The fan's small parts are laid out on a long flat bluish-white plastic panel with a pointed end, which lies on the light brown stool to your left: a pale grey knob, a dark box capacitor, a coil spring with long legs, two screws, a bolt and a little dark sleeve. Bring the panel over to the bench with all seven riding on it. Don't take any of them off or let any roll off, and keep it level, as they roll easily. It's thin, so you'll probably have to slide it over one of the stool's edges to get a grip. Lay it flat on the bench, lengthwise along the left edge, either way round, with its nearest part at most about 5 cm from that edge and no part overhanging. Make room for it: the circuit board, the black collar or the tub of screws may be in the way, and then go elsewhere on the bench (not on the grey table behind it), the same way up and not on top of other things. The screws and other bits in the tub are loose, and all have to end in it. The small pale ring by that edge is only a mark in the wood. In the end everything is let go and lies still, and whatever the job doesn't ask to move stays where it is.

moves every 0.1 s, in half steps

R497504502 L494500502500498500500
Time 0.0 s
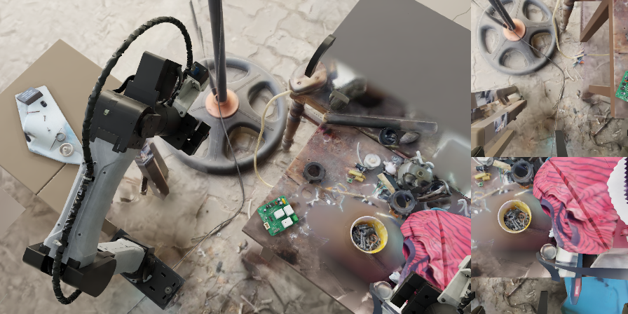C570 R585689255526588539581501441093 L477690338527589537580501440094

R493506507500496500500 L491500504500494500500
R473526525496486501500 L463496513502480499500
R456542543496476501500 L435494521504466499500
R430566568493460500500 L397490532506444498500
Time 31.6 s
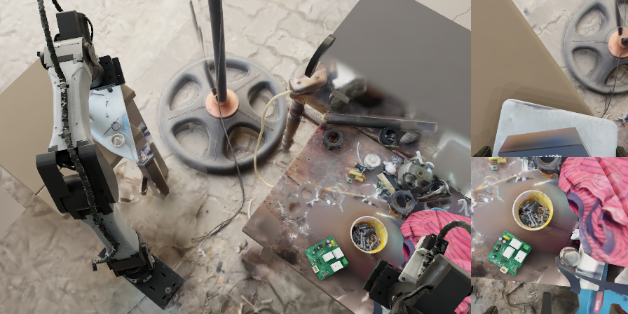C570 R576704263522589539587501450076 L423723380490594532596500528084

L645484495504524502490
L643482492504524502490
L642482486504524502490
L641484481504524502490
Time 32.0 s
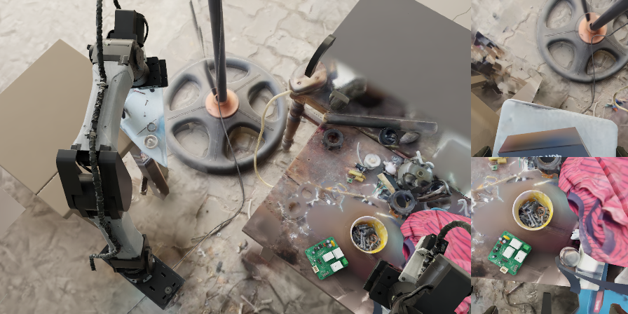C570 R576704263522589539587501450076 L449723381496594533599500510084

L641484474504524502490
L639484471504522502490
L637486468504522502490
L636490466504522502490
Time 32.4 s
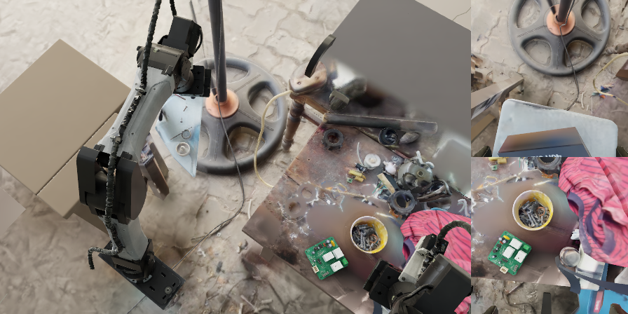C570 R576704263522589539587501450076 L475723376502594534600500492084

L634500464503522501490
L634512464501522502490
L629532460499520503490
L628540461502520503490
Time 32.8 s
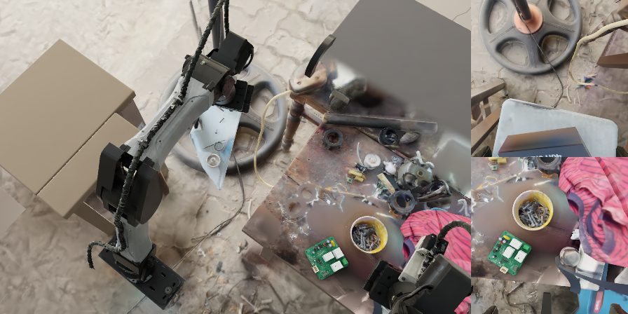C570 R576704263522589539587501450076 L499725369508594533597500476084

L626546458504520502490
L625550456503520501490
L618560451503518501490
L616566447503518501490
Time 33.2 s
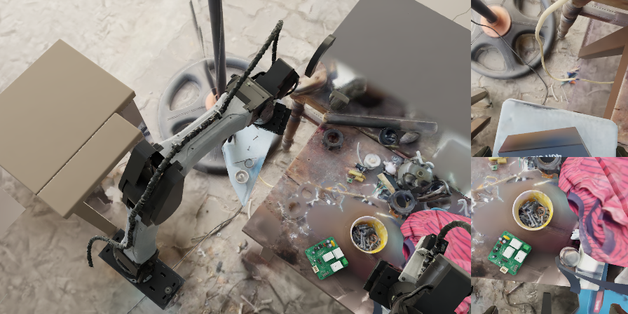C570 R576704263522589539587501450076 L521734360513594532592500461084

L615566441504518502490
L612570438504518502490
L609568436502516503490
L606562435503516501490
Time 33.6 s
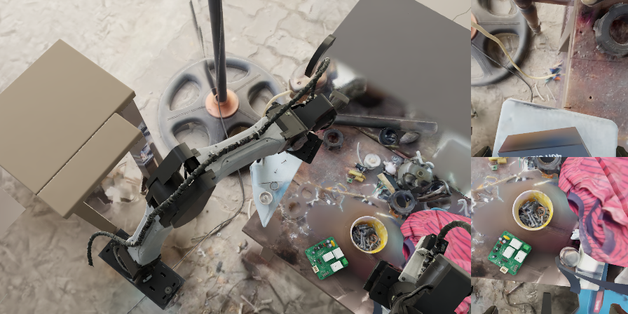C570 R576704263522589539587501450076 L540746348516594529586501449084

L602548440504514499490
L596536442505512497490
L581532452506510498490
L566536459506508498490
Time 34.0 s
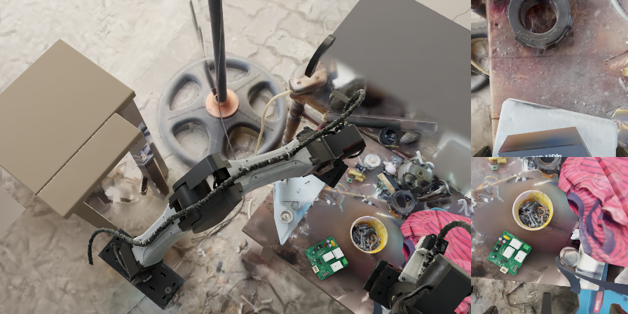C570 R576704263522589539587501450076 L556753337520594527580500440084

L543542474
L526546485
L512542497
L505538504504496499490
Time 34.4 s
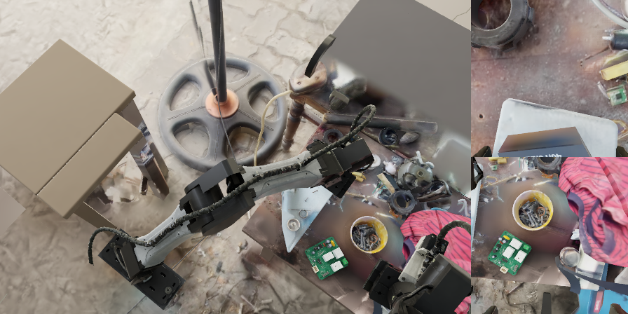C570 R576704263522589539587501450076 L561760334522594527579500438084

L498534504
L493536500
L490534499502498506490
L489530498502498506490
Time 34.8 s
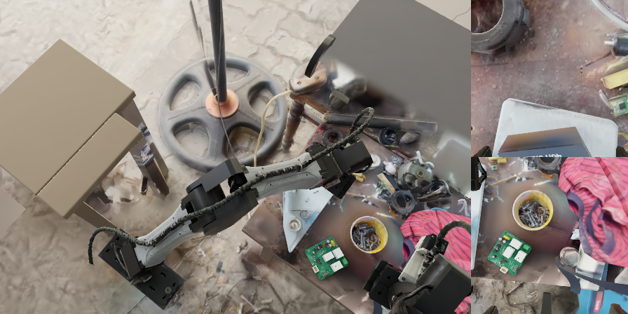C570 R576704263522589539587501450076 L562763334523593528579499439084

L487526499502498506490
L487520499502498506490
L486518497502498506490
L486518497502498506490
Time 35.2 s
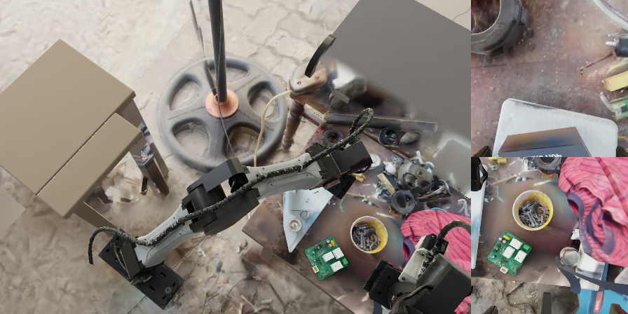C570 R576704263522589539587501450076 L562763334523593528579499439084

L486518497500498507490
L486516497500498507490
L486514497500498507490
L488510496
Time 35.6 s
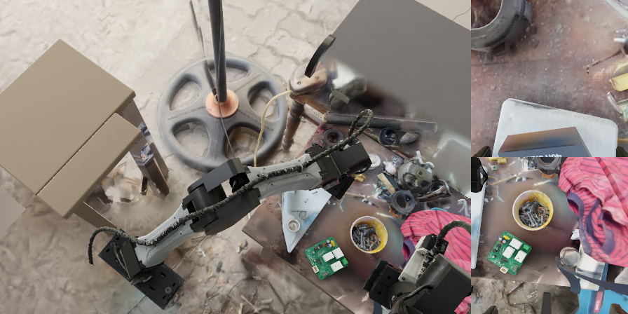C570 R576704263522589539587501450076 L561765335522593529579500439084

L491508497
L495504496
L496504498
L496502498
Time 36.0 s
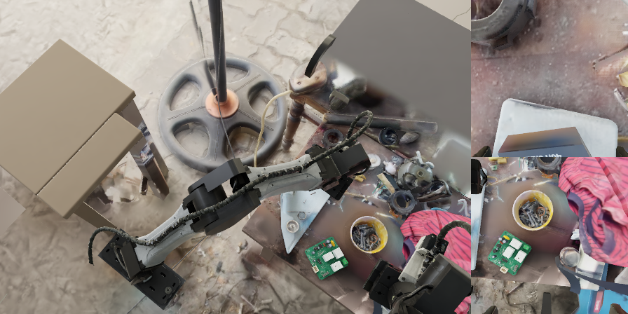C570 R576704263522589539587501450076 L560766334520594529580502439084

hold
hold
hold
L502502499
L502506499
L502510499
L500514500
L500520500
L500500500
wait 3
L500500500500500500514
L500500500500500500511
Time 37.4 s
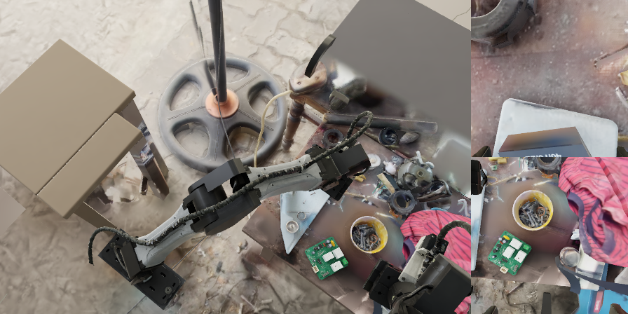C570 R576704263522589539587501450076 L560766334520594529580502439089

L500500500500500500509
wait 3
L500496500
L500490500
L499462498
L499436498
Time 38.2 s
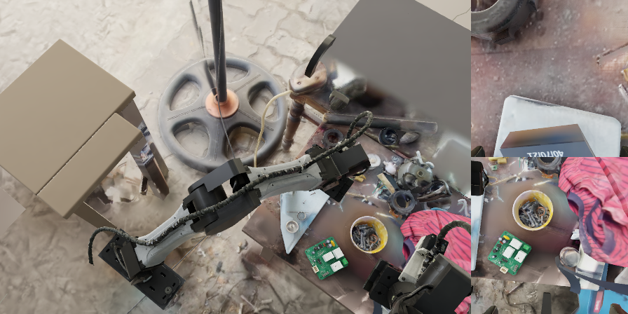C570 R576704263522589539587501450076 L559766334518594528579503439093

L488388489502502496500
L477346479504504492500
L441316462508512487500
L411308448512518482500
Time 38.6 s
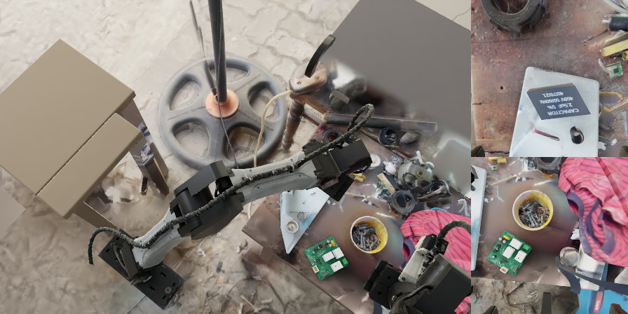C570 R576704263522589539587501450076 L554749330520594529578502438093

L386328439513524484500
L381350439513526484500
L405380450513526487500
L420404455511524488500
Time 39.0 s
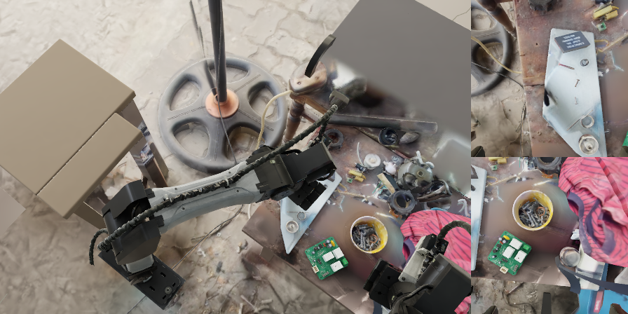C570 R576704263522589539587501450076 L535726321530590532572501430093

L453436469507518493500
L470462477502514496500
L488478486501510497500
L493486490501508497500
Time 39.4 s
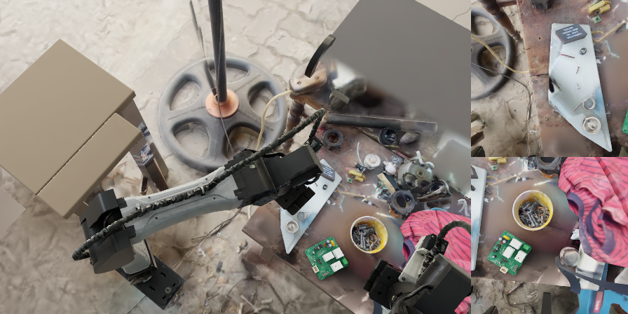C570 R576704263522589539587501450076 L530722318532589533568503427093

L497482492499506496500
L500478493500506493500
L501478494500506493500
L503476493500506493500
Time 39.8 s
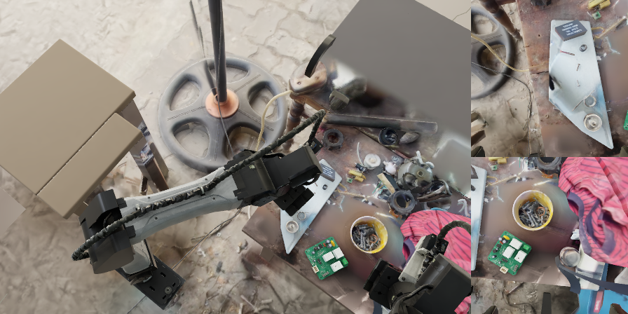C570 R576704263522589539587501450076 L530722318532589532567503426093

L502478496500504493500
L501484497
L503490501
L501496502
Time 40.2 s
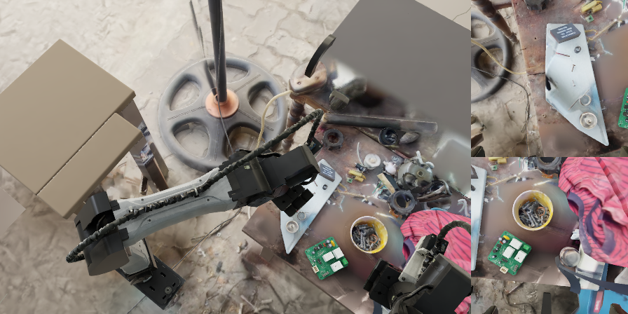C570 R576704263522589539587501450076 L530719317535588531566501425093

hold
hold
hold
hold
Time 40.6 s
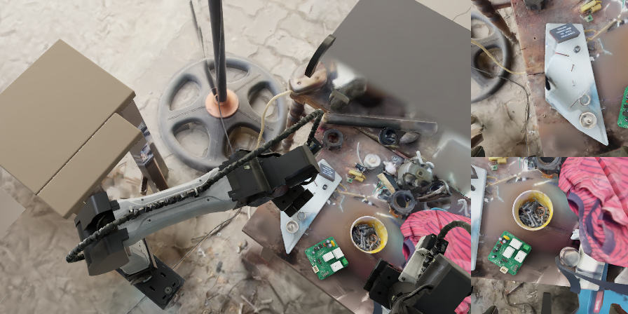C570 R576704263522589539587501450076 L530719317535588531566501425093

hold
hold
hold
hold
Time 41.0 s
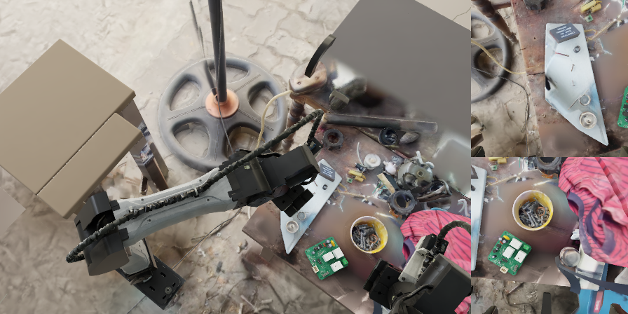C570 R576704263522589539587501450076 L530719317535588531566501425093

hold
hold
hold
hold
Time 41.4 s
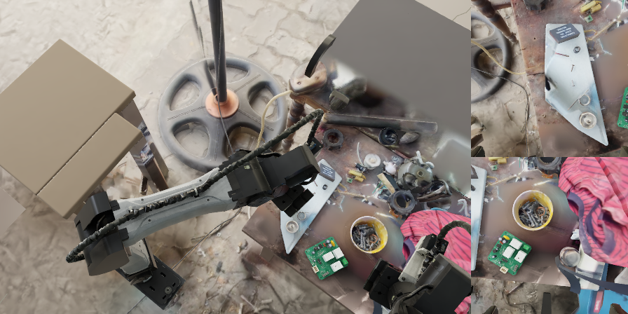C570 R576704263522589539587501450076 L530719317535588531566501425093

done
